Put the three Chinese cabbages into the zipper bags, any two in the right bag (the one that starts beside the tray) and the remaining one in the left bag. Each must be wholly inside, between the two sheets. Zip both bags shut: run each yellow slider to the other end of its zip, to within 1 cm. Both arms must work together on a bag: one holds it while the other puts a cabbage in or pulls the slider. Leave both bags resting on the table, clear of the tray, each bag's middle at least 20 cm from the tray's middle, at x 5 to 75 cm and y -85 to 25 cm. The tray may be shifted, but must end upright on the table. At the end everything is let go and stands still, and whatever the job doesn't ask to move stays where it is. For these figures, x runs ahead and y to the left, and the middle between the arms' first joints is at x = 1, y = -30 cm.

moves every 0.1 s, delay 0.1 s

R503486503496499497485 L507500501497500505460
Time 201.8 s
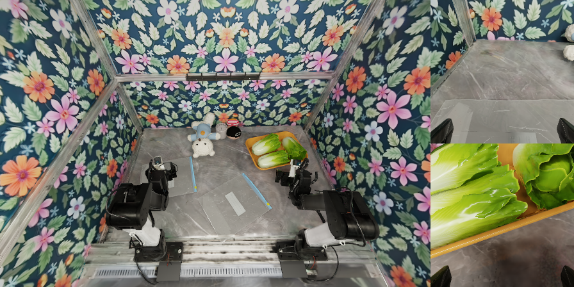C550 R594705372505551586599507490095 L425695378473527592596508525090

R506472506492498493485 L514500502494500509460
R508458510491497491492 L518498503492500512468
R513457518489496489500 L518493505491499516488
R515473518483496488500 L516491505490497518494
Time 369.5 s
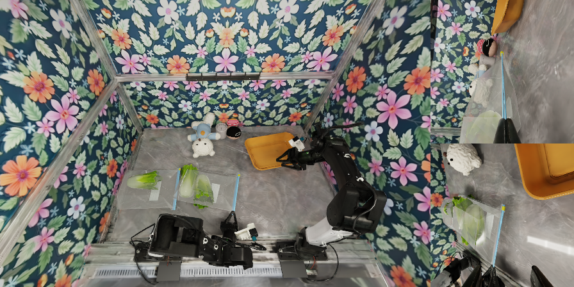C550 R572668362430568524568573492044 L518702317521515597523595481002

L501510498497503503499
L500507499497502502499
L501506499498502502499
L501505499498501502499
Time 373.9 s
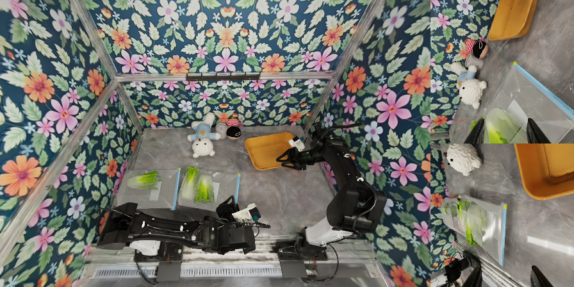C550 R572668362430568524568573492044 L517671319528540587541577451040

hold
hold
hold
hold
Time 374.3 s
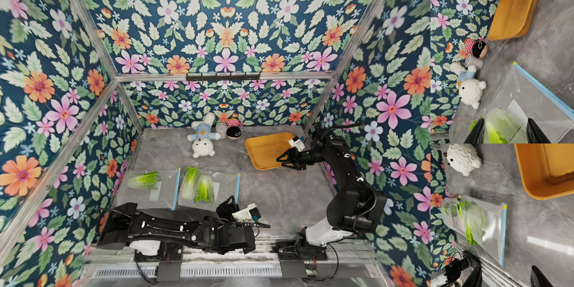C550 R572668362430568524568573492044 L517671319529540587541577451040

hold
hold
hold
hold
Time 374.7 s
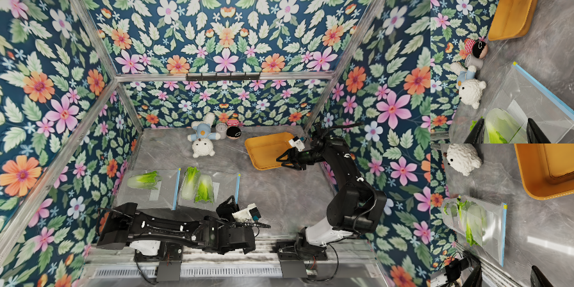C550 R572668362430568524568573492044 L517671319529540587541577451040

hold
hold
hold
hold
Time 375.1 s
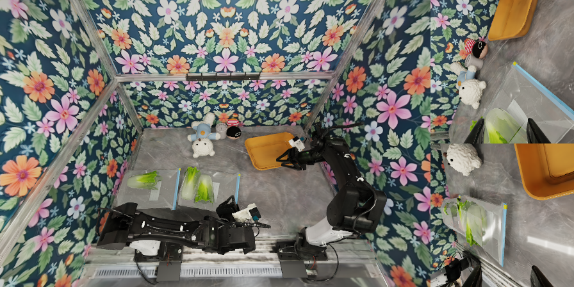C550 R572668362430568524568573492044 L517671319529540587541577451040

done
